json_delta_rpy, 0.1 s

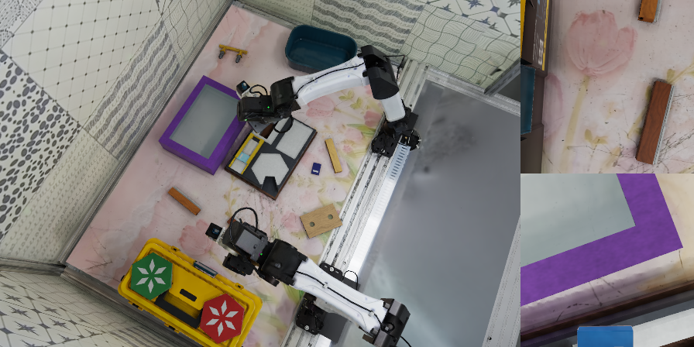R 413 -98 107, 43 -16 -89, -36 -93 0, 26. L 271 298 203, 50 1 -87, 1 -100 -1, 66. Camera 158 376 1189, 14 -28 -95, -89 -45 0

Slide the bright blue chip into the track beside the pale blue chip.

{"right": {"position": {"x": -3.7, "y": 22.8, "z": 0.0}, "rotation": {"roll": -0.2, "pitch": -0.4, "yaw": 2.6}, "grip": 0.00}, "left": {"position": {"x": -0.1, "y": 0.4, "z": 0.3}}}
